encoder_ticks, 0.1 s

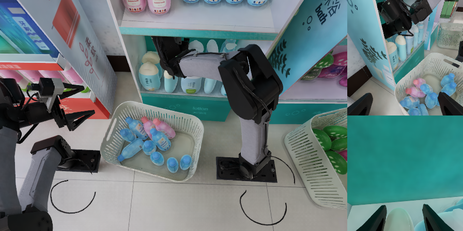R joints 43 117 77 7 46 20, 467 -53 337, 91 -14 -39, -12 -99 7, 53. L joints 23 31 32 -64 71 63, 150 216 405, 51 -81 -29, -85 -53 -1, 91. Camera -99 -64 905, 39 2 -92, 5 -100 0
2534,3375,2922,2130,2570,2279,53,2306,2397,2412,1319,2859,2765,91

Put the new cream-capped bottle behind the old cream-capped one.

2544,3339,2862,2321,2593,2184,53,2306,2397,2412,1319,2859,2765,92
